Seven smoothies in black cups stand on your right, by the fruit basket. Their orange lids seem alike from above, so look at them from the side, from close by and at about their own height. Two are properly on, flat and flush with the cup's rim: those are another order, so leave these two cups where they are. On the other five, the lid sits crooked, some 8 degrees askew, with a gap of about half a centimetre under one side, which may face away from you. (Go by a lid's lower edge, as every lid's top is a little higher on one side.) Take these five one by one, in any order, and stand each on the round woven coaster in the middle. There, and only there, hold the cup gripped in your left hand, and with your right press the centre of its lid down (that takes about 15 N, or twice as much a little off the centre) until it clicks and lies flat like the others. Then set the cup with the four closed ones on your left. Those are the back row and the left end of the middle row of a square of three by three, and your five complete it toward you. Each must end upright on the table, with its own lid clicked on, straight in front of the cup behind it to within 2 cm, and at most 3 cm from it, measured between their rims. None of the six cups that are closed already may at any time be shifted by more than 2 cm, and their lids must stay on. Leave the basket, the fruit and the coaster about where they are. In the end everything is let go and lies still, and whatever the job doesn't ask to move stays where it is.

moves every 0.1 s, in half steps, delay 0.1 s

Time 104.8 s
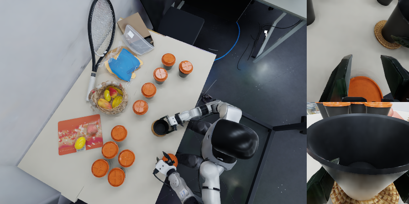C574 R509729274410518460460503592068e594714305 L509719238456560567568473569040e549659181

L504486489540478501500
L511488485540478498500e473506505
L514488483539478496500e465512505
L515484480539478496500
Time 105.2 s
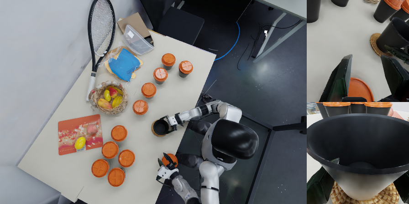C574 R509729274410518460460503592068e594714305 L511718236448545572558457569040e547660181

L510478478541478499500
L522490471539478494500
L527496464536478490500
L531498459534478487500
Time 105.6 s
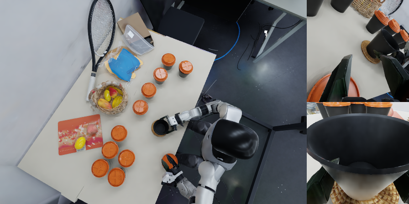C574 R509729274410518460460503592068e594714305 L515715234442528576550438561040e541666182

L535500461531476487500
L521502469521484491500
L517492483524486498500e567506468
L490478501525500508500
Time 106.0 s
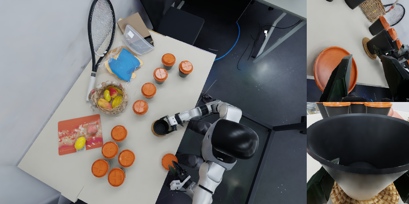C574 R509729274410518460460503592068e594714305 L523719226435526571532425557040e543672180

L498478491532496504500
L499476490541496505500e619486471
L510482478546494498500
L519492476541496497500
